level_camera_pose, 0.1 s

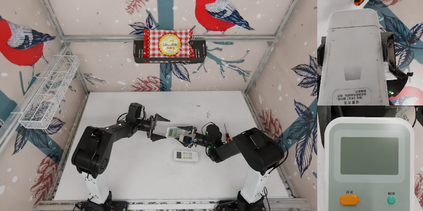R 101 772 461, -90 14 41, 21 -67 71, 56. L 39 729 456, 97 22 -4, 20 -73 65, 83. Camera 885, 0 77 64, 100 0 0
R525693365410514541521433571056 L510682364597522496520427565083

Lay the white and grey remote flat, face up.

R525692365411515543523432570042 L499680363597522494520430569084
